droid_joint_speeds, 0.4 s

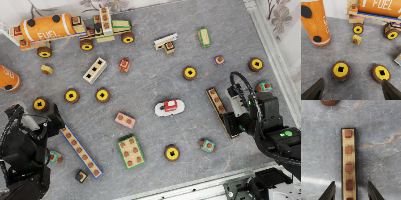R joints 2 63 25 -22 -4 -6, 249 -286 48, 49 8 -87, 15 -99 0, 51. L joints 2 91 22 43 1 -7, 385 322 80, 90 3 -44, 8 -99 11, 93. Camera 162 7 759, 26 -6 -96, -22 -98 0

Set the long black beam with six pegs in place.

[0.00, 0.00, 0.00, -0.01, 0.00, 0.00, 0.45, 0.00, 0.00, 0.00, 0.00, 0.00, 0.00, 0.00]
